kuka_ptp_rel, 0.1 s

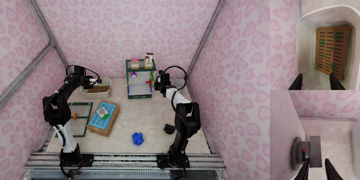R joints 6 104 78 -13 2 1, 520 -252 161, 78 6 -63, 7 -100 0, 30. L joints 2 114 98 -35 14 88, 530 285 153, 60 -21 -77, -80 -7 -60, 49. Camera -145 -62 880, 64 0 -77, 1 -100 0

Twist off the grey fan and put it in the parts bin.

R: PTP_REL {A1 -0.03, A2 -0.05, A3 -0.11, A4 0.18, A5 0.10, A6 0.01}
R: GRIP(0.0)
L: PTP_REL {A1 -0.39, A2 -1.11, A3 -1.02, A4 -0.44, A5 1.28, A6 -3.48}
L: GRIP(49.7)
